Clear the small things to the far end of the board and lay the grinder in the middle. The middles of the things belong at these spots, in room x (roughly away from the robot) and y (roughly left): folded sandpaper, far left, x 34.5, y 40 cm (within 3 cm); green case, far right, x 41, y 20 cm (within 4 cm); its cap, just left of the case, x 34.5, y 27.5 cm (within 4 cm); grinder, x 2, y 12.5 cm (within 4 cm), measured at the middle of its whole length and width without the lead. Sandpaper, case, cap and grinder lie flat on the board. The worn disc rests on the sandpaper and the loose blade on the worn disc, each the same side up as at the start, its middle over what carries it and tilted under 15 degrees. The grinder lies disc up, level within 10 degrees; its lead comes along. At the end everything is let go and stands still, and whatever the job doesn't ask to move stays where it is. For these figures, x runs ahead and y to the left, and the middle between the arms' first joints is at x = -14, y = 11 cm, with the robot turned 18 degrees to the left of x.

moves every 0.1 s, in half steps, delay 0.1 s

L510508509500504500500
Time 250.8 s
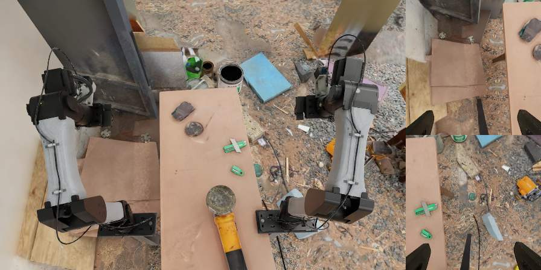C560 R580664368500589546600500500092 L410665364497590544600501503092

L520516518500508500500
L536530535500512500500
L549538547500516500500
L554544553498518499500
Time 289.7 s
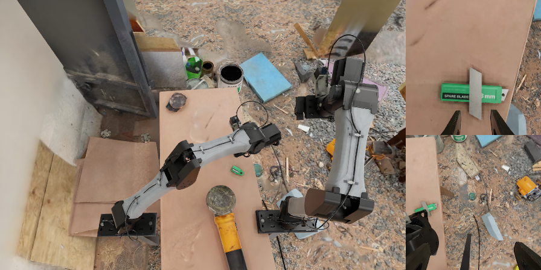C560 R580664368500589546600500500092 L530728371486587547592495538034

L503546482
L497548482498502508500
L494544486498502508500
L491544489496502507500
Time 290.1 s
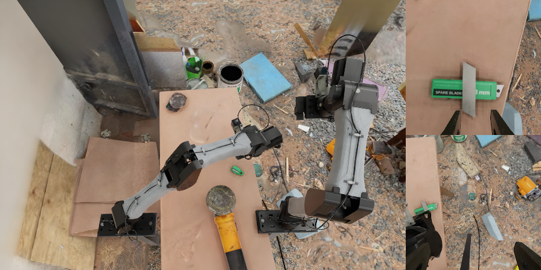C560 R580664368500589546600500500092 L531731370487587548592493538034

L487544494496502507500
L486540498496502507500
L483538501496502507500
L486532498496502507500
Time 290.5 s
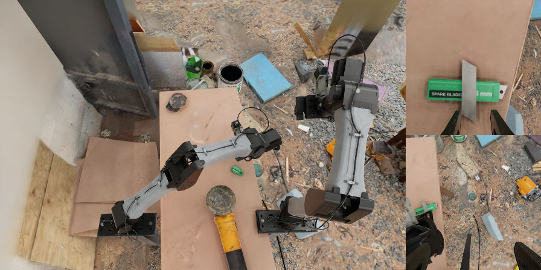C560 R580664368500589546600500500092 L532734370488587548592492538034

L485528496495502509500
L487524496495502509500
L487524496496502507500
L487524496496502507500
L487524496495502509500
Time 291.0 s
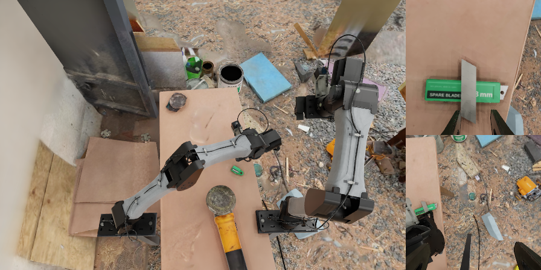C560 R580664368500589546600500500092 L531735370487587548592493538034

L490520497496502507500
L490518499496502505500
L492514500
L494510500
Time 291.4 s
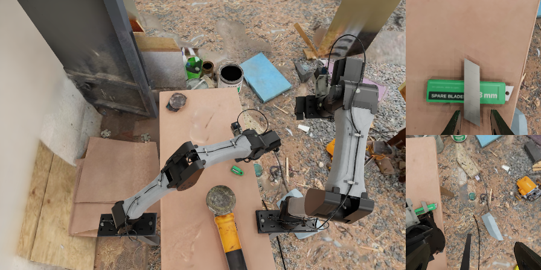C560 R580664368500589546600500500092 L530736370486587547593496537034

L498504501
L500504500
hold
hold
hold
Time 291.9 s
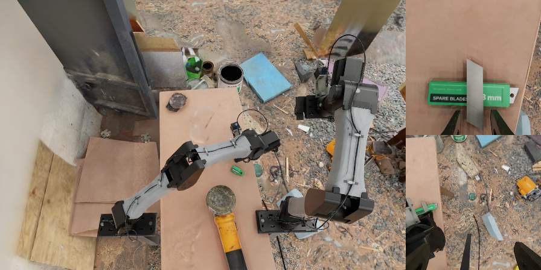C560 R580664368500589546600500500092 L530737370485587547593496537034

hold
hold
L500498500500500500466
L500498500500500500466
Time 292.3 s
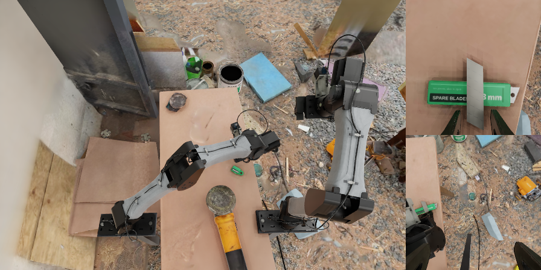C560 R580664368500589546600500500092 L530737370485587547593496537017

L500500500500500500484
L500498500500500500484
L500500500500500500484
L505484504503500497490
L510468507506500493490
L514440510507500491490
L517412515510500488490
L506396524510500488490
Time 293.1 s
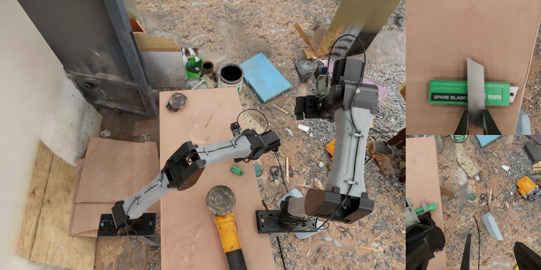C560 R580664368500589546600500500092 L531734370486587547593496537017

L487394532507500491490
L462404545506500493490
L455408558507500491490
L443418557504502493490
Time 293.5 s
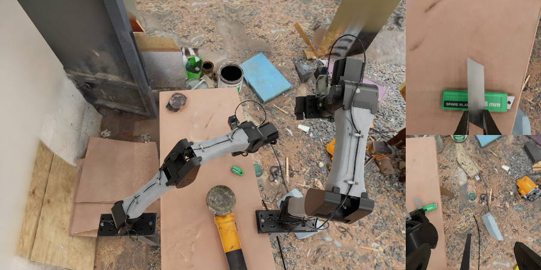C560 R580664368500589546600500500092 L524728376483587546592498538017

L439436554504504495490
L440450550
L440454550501506496490
L444452553502506494490
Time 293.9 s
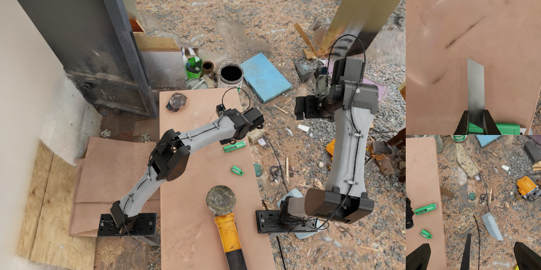C560 R580664368500589546600500500092 L513726385482588544592500539017

L445450555504506493490
L445448555506506493490
L445448555506506493490
L445448555506506493490
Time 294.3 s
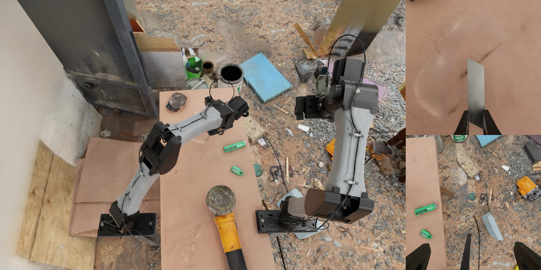C560 R580664368500589546600500500092 L502725395482588543592500540017

L445450555506506493490
L445450555506506493490
L447450556506508493490
L447448556508508494490
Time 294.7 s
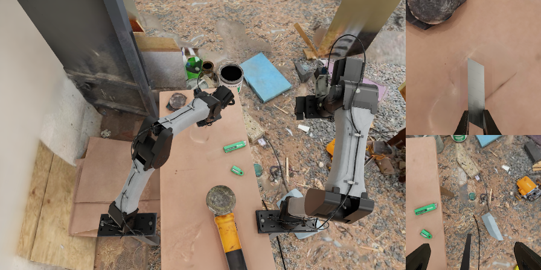C560 R580664368500589546600500500092 L491725405482589543592500540017

L447448556508508494490
L447448556508506494490
L449448556508506494490
L450446561508506494490
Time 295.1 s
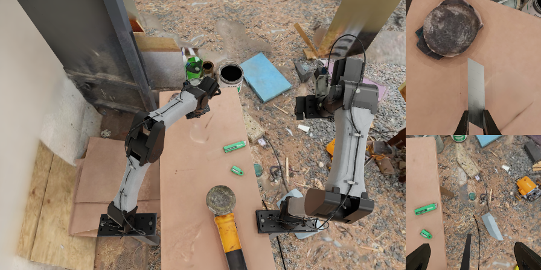C560 R580664368500589546600500500092 L479725413481589541592501540017

L454444568510506493490
L457452571512508493490
L459474563508508494490
L475488545505508497490
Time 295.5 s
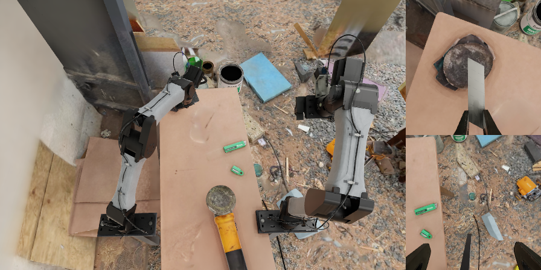C560 R580664368500589546600500500092 L469721423483588544592498540017

L491506533505506497490
L504514524505506495490
L505516520505506495490
L497524512
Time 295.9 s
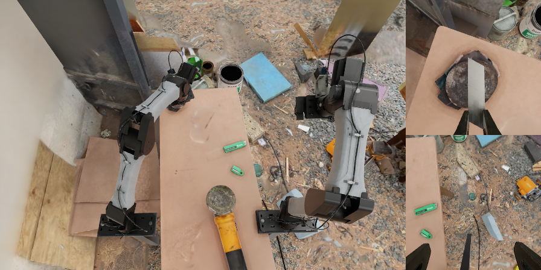C560 R580664368500589546600500500092 L467723428486587546592495538017

L495526505
L498526501
L502520501
L504518501
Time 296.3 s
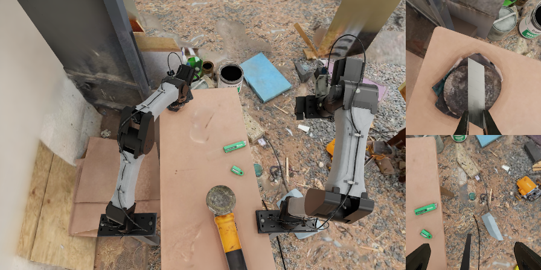C560 R580664368500589546600500500092 L466727428486588546593496537017

L504520499
L502522499
L502518499
L502512499
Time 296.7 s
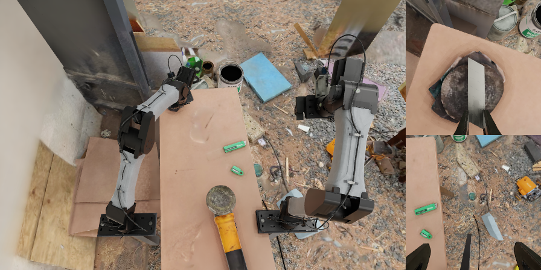C560 R580664368500589546600500500092 L466729428486588546593496537017

L504506501
L504502501
L504502501
L504502501
hold
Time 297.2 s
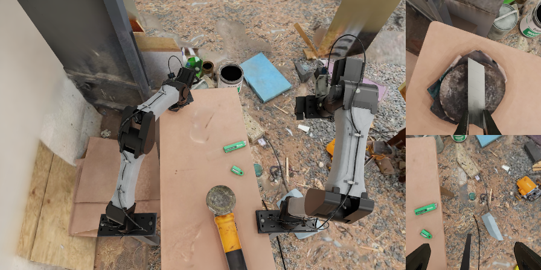C560 R580664368500589546600500500092 L466730428486588546593495537017

hold
hold
hold
hold
L500498500500500500518
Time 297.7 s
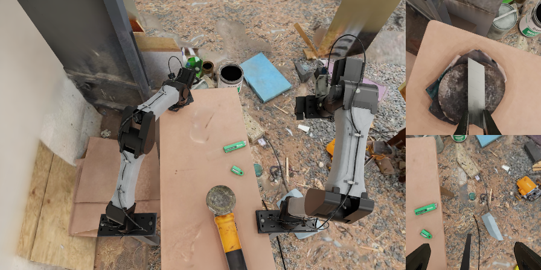C560 R580664368500589546600500500092 L466730428486588546593495537017

L500498500500500500518
L500498500500500500514
hold
hold
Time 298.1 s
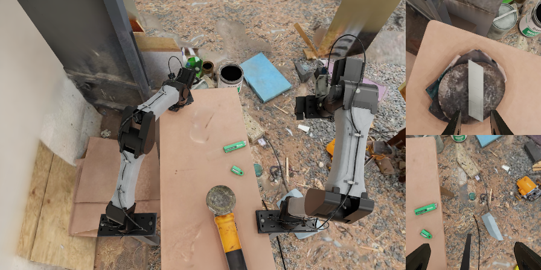C560 R580664368500589546600500500092 L466730428486588546593495537033

hold
R494508500500506500500 L502484507504500499500
R487514503500510500500 L505470512507500498500
R470532502498524501493 L504444514509500496500
R458544501498536501493 L504416514513500497500
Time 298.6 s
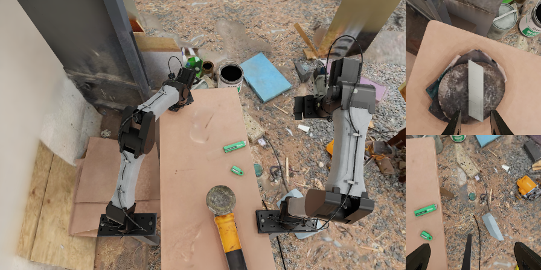C560 R578667369501589546600500498089 L466730428486588546593495537033

R452552499497548503493 L499400496511500497500
R456556500497558503500 L492388477511500497500
R458558501499562502494 L485384456511500497500
R460558503500566500495 L480394438509500496500
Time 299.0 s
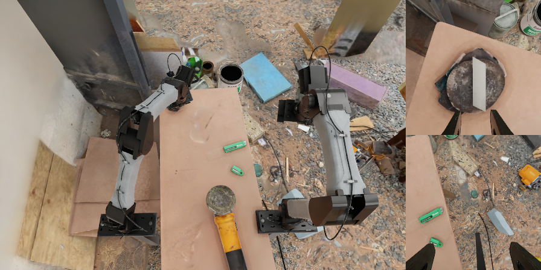C560 R567676369509590542598500480081 L465722425486588545593496537033

R460560503500568500494 L477420427505500497500
R460562508502568501500 L477442421502498501500
R460566509502568501495 L477452421
R458564509502568501500 L476452423504498499500
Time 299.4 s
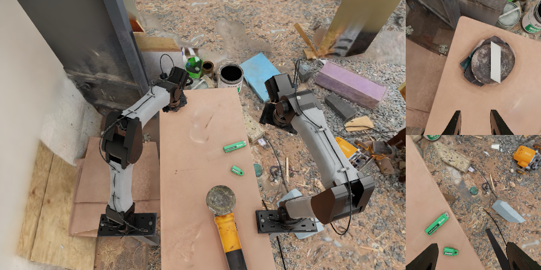C560 R558686370520591536589499454074 L459717412485589542593498537033

R456564510502566499494 L480450424507498498500
R454564508502566499495 L483452427512498495500
R455562506504564499494 L484460425512498495500
R452558507506564500500 L482470422509498496500
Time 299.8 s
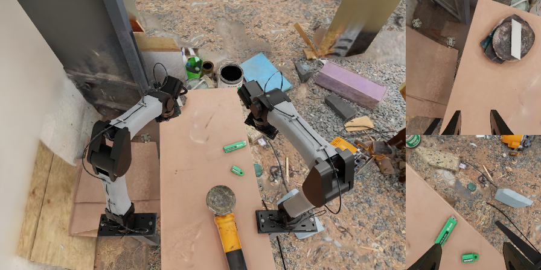C560 R549697371529592526573497431066 L454715398485590542593499536033

R449552511506562500495 L487476436509498496500
R444548513508562500500 L489478449511496497500
R444548515510560501494 L497478472511496497500
R444548513510558501495 L501474488509496496500
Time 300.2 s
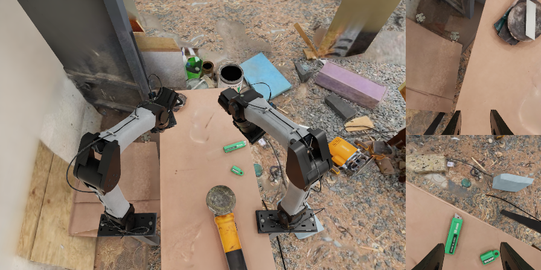C560 R540708372537592516551494414060 L451715388485590542593498536033

R445552511508546500494 L504472499509496496500
R448552508508534502500 L504472501509496496500
R461534506506522502500 L504472499509496496500
R467530507505514504500 L504472499509498496500
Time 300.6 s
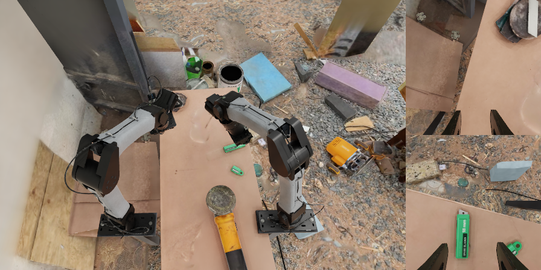C560 R534717372541591509534494406054 L452715388486589542593498537033

R468530510507508504500 L504476501509498498500
R469534506505504504500 L502486501506498500500
R475534501
R484530498
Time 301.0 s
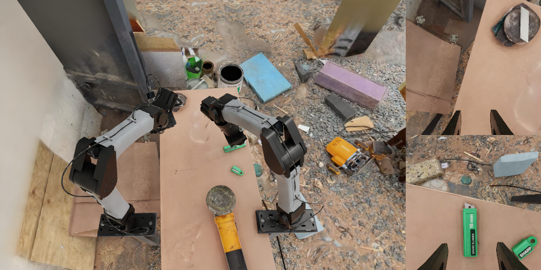C560 R530720374539591512531499405054 L452712388486588546593495537033

R489530495
R494528492
R494530490
R497532489495500495500
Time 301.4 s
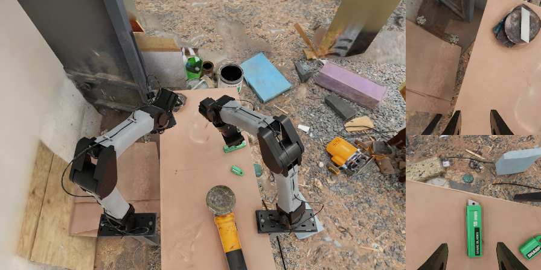C560 R529723375538592512531500405054 L452712388486588546593496538033

R497534489495500495500
R499530489
R501524490
R501518490
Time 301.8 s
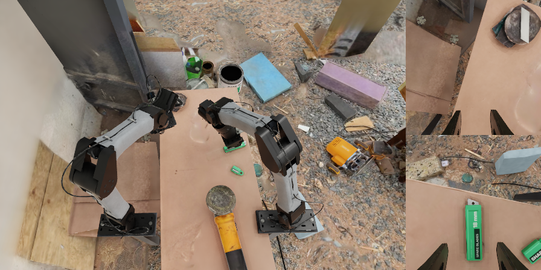C560 R529725375539591512531499405054 L452712388486588546593495538033

R501516490
R501516490
R501516490
R498512491
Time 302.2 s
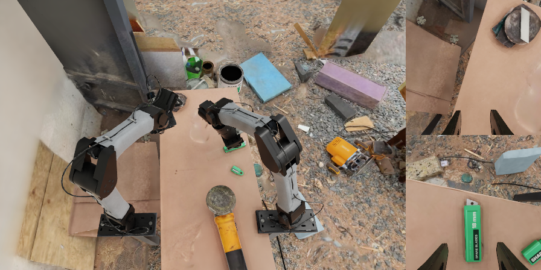C560 R529726374540591511531498405054 L452712388486588546593495538033

R499506496
hold
hold
hold
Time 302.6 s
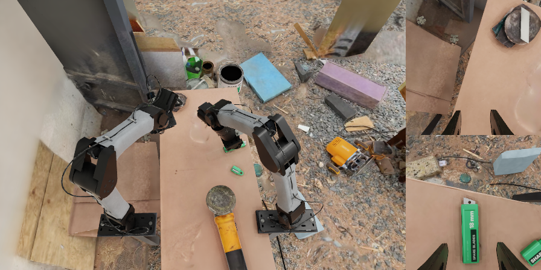C560 R528727373540591511531498405054 L452712388486588546593495538033

R498512501
R495522505
R497534503500498500500
R499534502
R502528501499496498500
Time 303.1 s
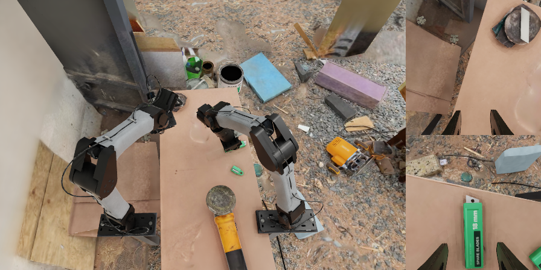C560 R528732374539591511531499405054 L452712388486588546593495538033

R502522501
R501518502
R504516501
R504516501
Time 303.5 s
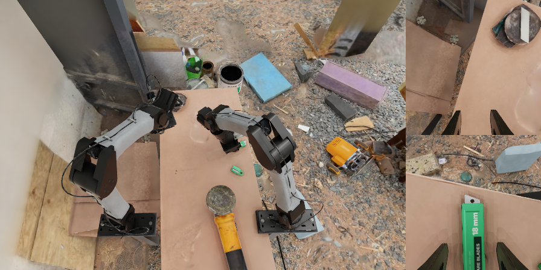C560 R528736374540591511531498405054 L452712388486588546593495538033

R506516502
R506514502
R506508502
R505502504
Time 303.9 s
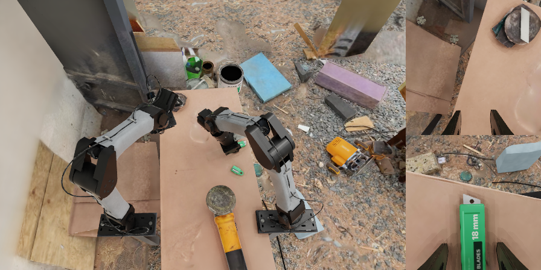C560 R528739374540591511531498405054 L452712388486588546593495538033

R505500504
R505500504
R505500504
R503500503
R503500503
R503500503
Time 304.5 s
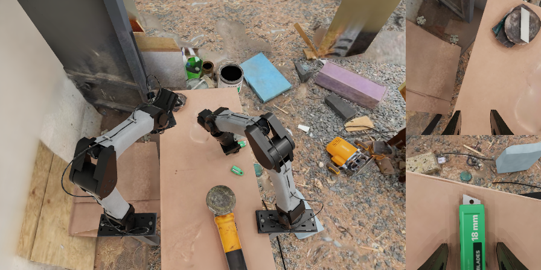C560 R528739374540591511532498405054 L452712388486588546593495538033

R503500503
R503500503
hold
hold
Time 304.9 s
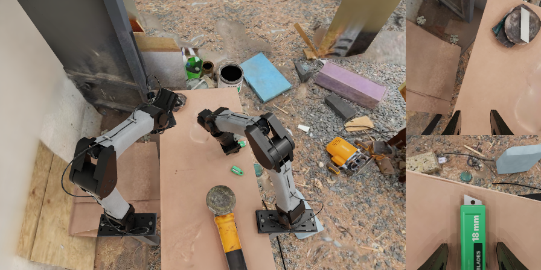C560 R528738374540591512533498406054 L452712388486588546593495538033

R500500500500500500460
R500500500500500500460
R500500500499500502474
R501500498499500502482
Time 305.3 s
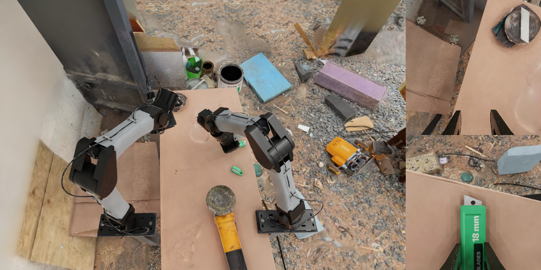C560 R528739375540591512533498406025 L452712388486588546593495538033

R499500498499500502481
R501500496498500501481
R498486501501500502490
R493470509505500505490
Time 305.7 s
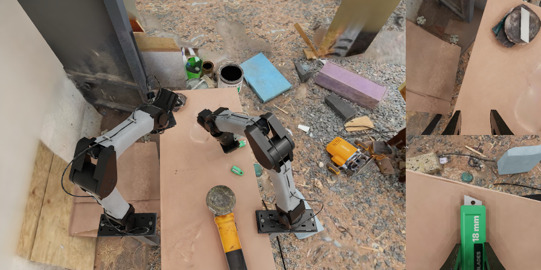C560 R528739375540591512533498406025 L452712388486588546593495538033

R489446516509494507490
R487424523512486508490
R480410548512472508490
R476402572512460508490
R476422591509452505490
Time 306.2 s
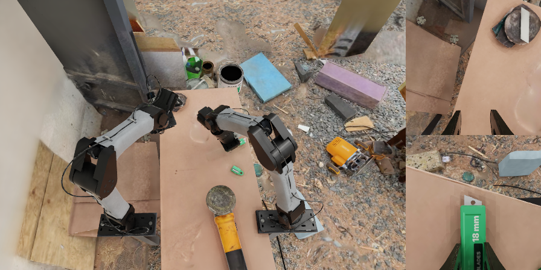C560 R526733378537591516543499410025 L452712388486588546593495538033

R485440598504446499490
R487458598503442497490
R485474598500440494490
R484486595498442493490
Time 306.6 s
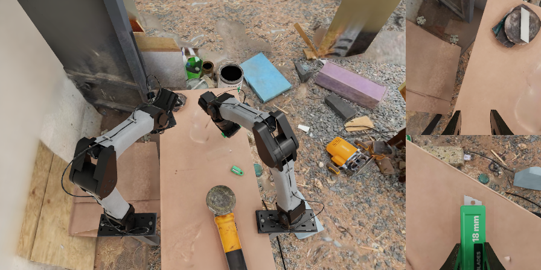C560 R524728391531592524565499424025 L452712388486588546593495538033

R481484598499442496490
R476480599502444499490
R474480599504444501490
R472480598503444503490
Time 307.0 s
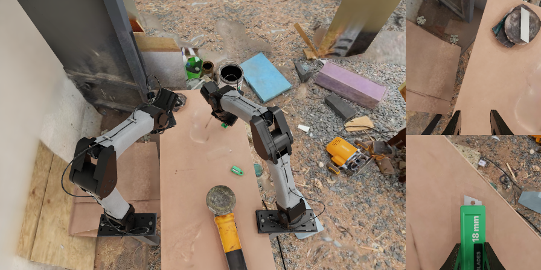C560 R523729406525592531583496444025 L452712388486588546593495538033

R471482596501444502490
R470482598501444502490
R469480595503444505490
R471486589501444504490
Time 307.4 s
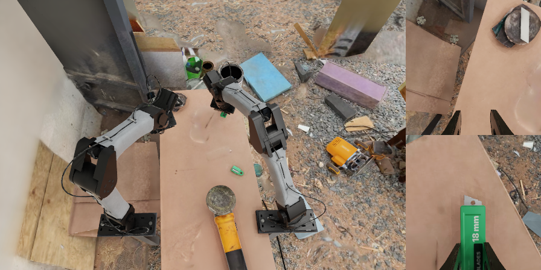C560 R520730421516592535594496467025 L452712388486588546593495538033

R473492580501446502490
R477492560503458503490
R478502540503464505490
R479506529503468505490
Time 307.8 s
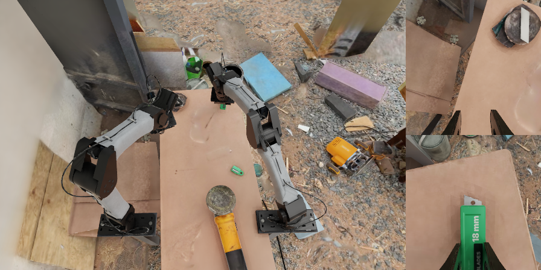C560 R518733430509593536599495488025 L452712388486588546593495538033

R482506528504472507490
R484504527505476505490
R488496521505484505490
R489498516503490505490
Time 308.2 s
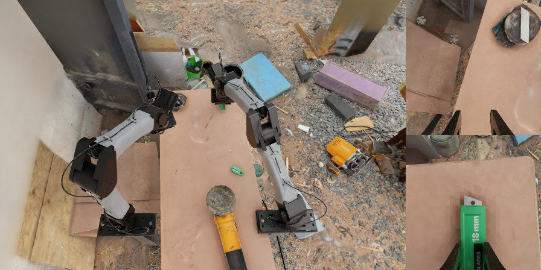C560 R517736433504593536600496500025 L452712388486588546593495538033

R488498513504494507490
R489498516506496508490
R492502512504498507490
R497508503
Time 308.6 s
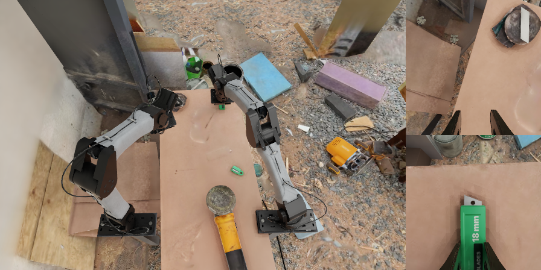C560 R516738434502592538600497502025 L452712388486588546593495538033

R497504503
hold
hold
R499502496
